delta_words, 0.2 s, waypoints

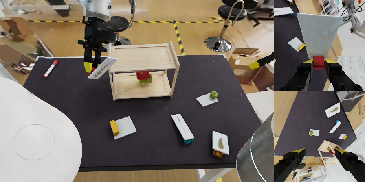R 472 468 518, -56 81 18, -72 -37 -59, 86. L -160 453 476, -11 69 -71, -39 -69 -61, 31. Camera 740, 0 77 64, 100 0 0

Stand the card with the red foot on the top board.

R right 0 tipaway 0 open 1 L right 38 up 24 away 55 tipnear 2 cw 11 tipright 17 close 31
